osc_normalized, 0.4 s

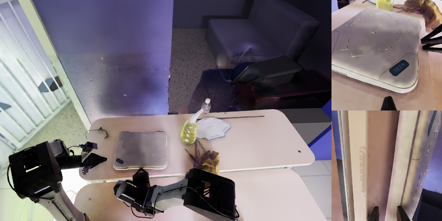R 247 77 19, 86 11 -50, 49 10 87, 23. L 301 249 51, 25 -89 -37, -95 -29 5, 0. Camera -92 -4 800, 68 -5 -73, -5 -100 2

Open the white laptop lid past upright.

[-0.012, -0.004, 0.022, 0.003, -0.003, -0.006, 0.33, 0.000, 0.000, 0.000, 0.000, 0.000, 0.000, 1.00]
